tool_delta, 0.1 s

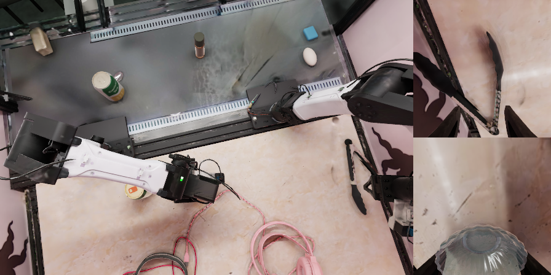R -61 735 -17, 5 100 -2, 5 -2 -100, 82. L 503 672 -41, 5 100 -6, -100 5 1, 52. Camera 761, 0 99 16, 100 0 0

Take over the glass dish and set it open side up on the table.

R486495508503493500495 L484517503493493500499
